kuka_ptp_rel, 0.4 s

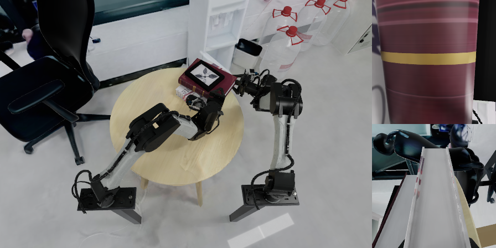R joints -7 154 85 67 -66 89, 557 -222 24, 51 86 -2, -3 -1 -100, 40. L joints -55 138 80 43 -30 -96, 417 -140 68, 89 -40 -22, 19 -11 98, 89. Camera -181 39 899, 49 -3 -87, -3 -100 2

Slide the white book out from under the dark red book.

R: GRIP(0.0)
L: PTP_REL {A1 -0.67, A2 3.11, A3 -2.74, A4 13.21, A5 -1.09, A6 5.21}
L: GRIP(61.3)
